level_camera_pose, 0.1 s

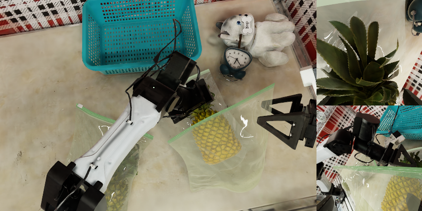R 221 500 160, -90 28 33, 43 70 58, 95. L 107 678 241, 58 80 13, 74 -59 32, 85. Camera 754, -1 94 33, 100 1 0
R555625290410528533543570558095 L527669310558580513574441532085

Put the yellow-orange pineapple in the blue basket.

L528674311557581514575443533080
